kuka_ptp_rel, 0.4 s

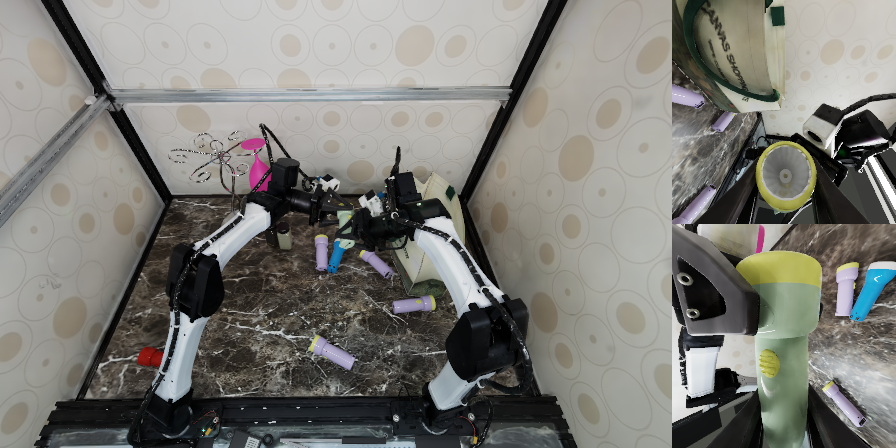R joints 14 94 91 -55 -46 34, 346 -92 268, 19 79 -58, 0 -59 -81, 35. L joints -29 133 122 -12 75 -68, 420 -97 274, -24 -96 -12, -1 -12 99, 47. Camera -120 -59 878, 64 -2 -77, -1 -100 1

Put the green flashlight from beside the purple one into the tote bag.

R: PTP_REL {A1 -0.03, A2 -0.02, A3 0.05, A4 0.00, A5 0.08, A6 -0.03}
R: GRIP(20.1)
L: PTP_REL {A1 0.00, A2 -0.52, A3 -0.75, A4 -0.33, A5 -0.75, A6 -0.46}
L: GRIP(59.2)
